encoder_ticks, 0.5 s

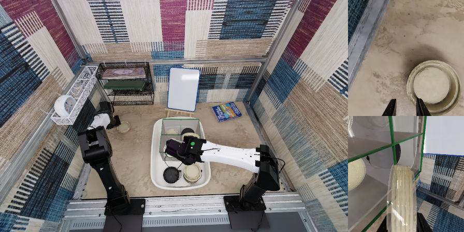R joints 67 96 81 -61 55 -20, 265 -45 212, 80 -19 -57, 56 -7 82, 24. L joints 16 116 90 -34 -3 -6, 478 451 87, 44 18 -88, 38 -92 0, 25. Camera -138 43 891, 64 0 -77, -3 -100 -2
2812,3144,2970,1356,2678,1818,24,2230,3373,3067,1663,2013,1979,25

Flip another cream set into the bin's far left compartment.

2809,3177,2869,1461,2674,1859,10,2231,3412,3039,1733,2015,1980,25
